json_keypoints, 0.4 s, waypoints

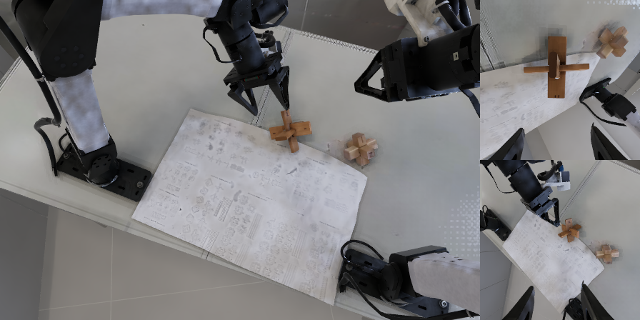R 186 -123 316, 16 50 -85, 62 -72 -30, 45. L 217 24 117, -31 -59 -75, 17 -81 57, 64. Camera -136 -52 715, 35 14 -93, 37 -93 0
{"right": {"points": [166.3, -182.1, 418.6, 165.7, -99.2, 326.0, 205.7, -145.9, 306.4]}, "left": {"points": [254.0, 94.6, 206.8, 223.6, -10.0, 141.2, 209.4, 57.9, 93.5]}}

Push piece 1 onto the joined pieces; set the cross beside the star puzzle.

{"right": {"points": [166.3, -181.9, 418.7, 165.3, -98.4, 326.3, 206.3, -146.1, 306.3]}, "left": {"points": [251.8, 95.5, 219.1, 222.0, -10.3, 155.0, 209.9, 57.1, 105.3]}}
